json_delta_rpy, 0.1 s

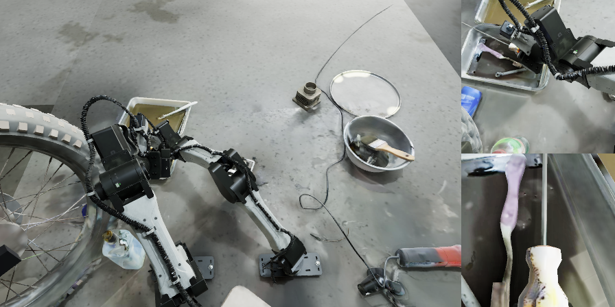R 442 313 54, 38 64 -67, 89 -44 8, 26. L 203 232 371, 70 5 -71, 1 -100 -7, 94. Camera -190 20 968, 56 -1 -83, -3 -100 -1

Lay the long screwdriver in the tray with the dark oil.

{"right": {"position": {"x": 0.5, "y": 1.1, "z": -9.4}, "rotation": {"roll": -0.2, "pitch": 0.1, "yaw": -0.1}, "grip": 0.00}}
